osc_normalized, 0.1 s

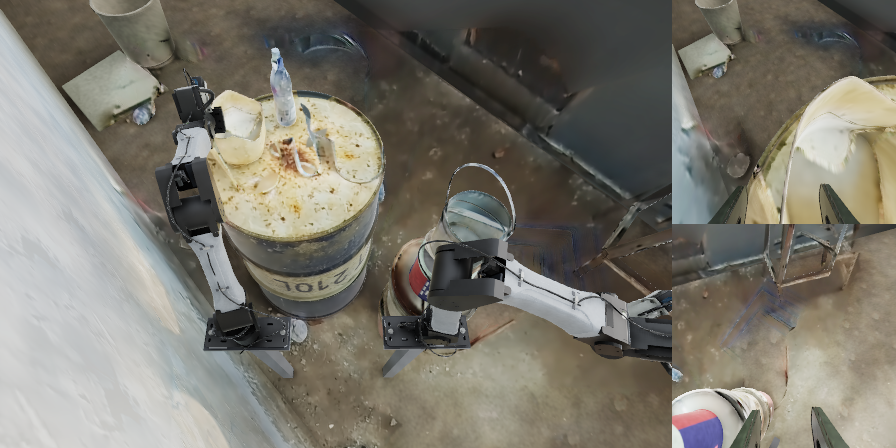R -6 -568 1053, 40 -60 -70, -88 -47 -10, 34. L 586 360 1015, 79 14 -60, 15 -99 -3, 49. Camera -195 -5 1842, 46 0 -89, -1 -100 -1

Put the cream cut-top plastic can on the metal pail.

[0.003, 0.003, -0.001, 0.000, 0.000, 0.000, 0.25, -0.002, 0.005, -0.001, 0.000, 0.000, 0.000, -0.08]
